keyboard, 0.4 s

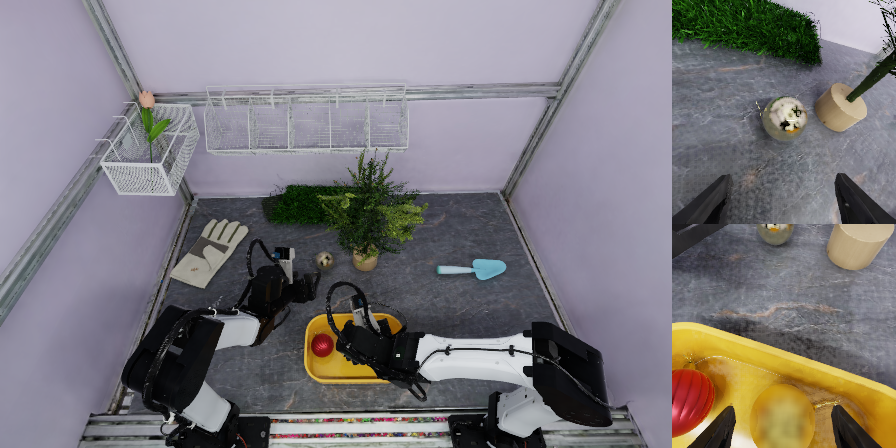R 50 807 330, -22 72 66, 95 -1 32, 69. L -92 805 487, 46 44 77, 87 -39 -29, 72. Camera 879, -1 77 64, 100 1 0

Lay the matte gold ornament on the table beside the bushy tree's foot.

R> d4 f30 s2 l1
